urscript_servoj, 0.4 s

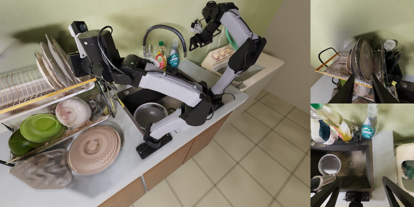R joints -14 77 99 -84 -6 -12, 279 -278 513, 47 0 -88, -2 -100 -1, 92. L joints 48 53 74 -28 28 16, 250 393 657, 93 34 -10, 31 -92 -24, 38. Camera -248 393 885, 55 -37 -75, -56 -83 0
servoj([-0.2478, 1.3489, 1.7348, -1.4698, -0.1059, -0.2009]) # right
rq_move(0) # right
servoj([0.8308, 0.9167, 1.3002, -0.4820, 0.4844, 0.2852]) # left
rq_move(150) # left

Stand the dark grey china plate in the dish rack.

servoj([0.9709, 0.8534, 1.3211, -0.6581, 0.6478, 0.3187]) # left
rq_move(61) # left
